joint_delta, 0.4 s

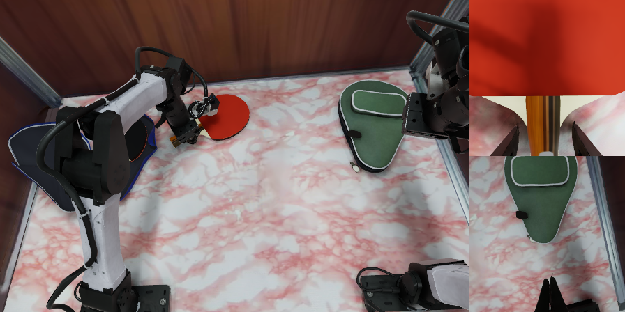R joints 4 77 79 -74 8 19, 280 -311 230, 32 -10 -94, -28 -96 1, 0. L joints -15 133 103 -58 3 45, 434 185 15, 3 -5 -100, -87 -49 0, 52. Camera 0 2 729, 44 6 -89, -3 -100 -9

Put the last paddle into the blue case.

L501503508496504502448
